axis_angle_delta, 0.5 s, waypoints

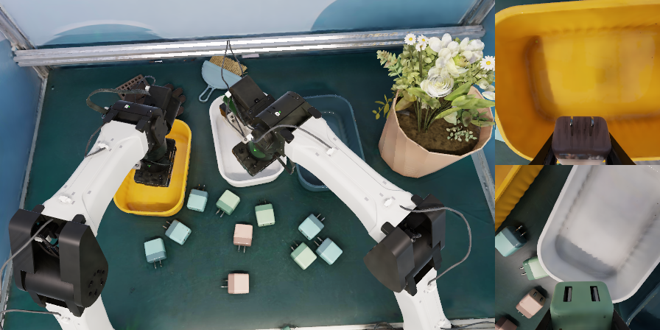R 379 4 142, 17 18 -97, 60 -80 -4, 41. L 373 215 93, 2 13 -99, 99 -17 0, 41. Camera 73 20 847, 38 0 -92, -5 -100 -2

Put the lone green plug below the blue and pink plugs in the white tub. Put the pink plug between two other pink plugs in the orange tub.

right position: 4.5 2.2 -7.5; rotation: 0.25 -0.29 0.92 3.9; gripper: 2.5
left position: 0.5 0.3 -6.4; rotation: 1.00 -0.01 0.00 1.5; gripper: 2.6
